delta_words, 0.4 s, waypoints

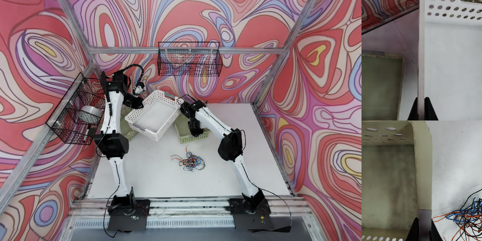R 95 775 507, 11 99 1, 27 -2 -96, 11. L -230 623 607, 33 86 39, 87 -11 -48, 6. Camera 879, 0 78 63, 100 0 0

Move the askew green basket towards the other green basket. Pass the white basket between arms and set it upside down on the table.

R left 9 down 30 away 4 cw 1 tipleft 1 close 11 L right 5 up 14 near 4 tipaway 2 cw 1 tipright 2 close 6
